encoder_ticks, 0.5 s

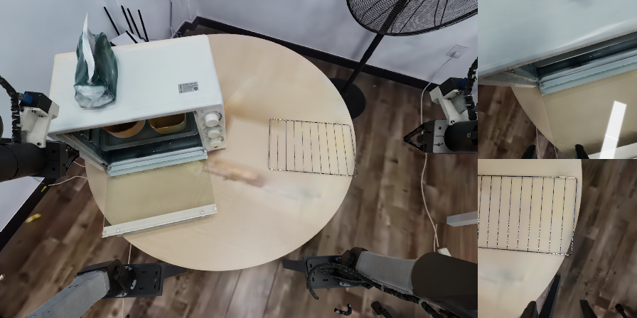R joints -32 84 98 -83 -18 -27, 283 -427 282, 45 8 -89, -2 -100 -10, 32. L joints 10 70 87 -77 4 16, 266 348 292, 52 2 -86, -9 -99 -8, 28. Camera 51 -4 722, 40 -3 -91, -4 -100 1
1683,3006,3165,1104,1845,1745,32,2165,2841,3041,1175,2094,2228,28

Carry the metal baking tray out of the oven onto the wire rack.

1831,2914,3031,1192,1848,1972,31,2125,2765,2920,1291,2067,2323,27
